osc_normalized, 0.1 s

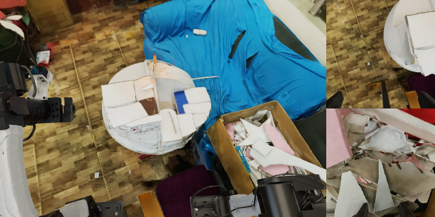R 29 -479 136, 16 -31 -94, -88 -47 1, 40. L 283 274 488, 45 -1 -89, -1 -100 1, 95. Camera -10 -32 1044, 45 -1 -89, -5 -100 -1

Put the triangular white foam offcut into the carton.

[0.008, 0.040, 0.040, 0.022, -0.018, 0.018, 0.15, 0.000, 0.000, 0.000, 0.000, 0.000, 0.000, -1.00]
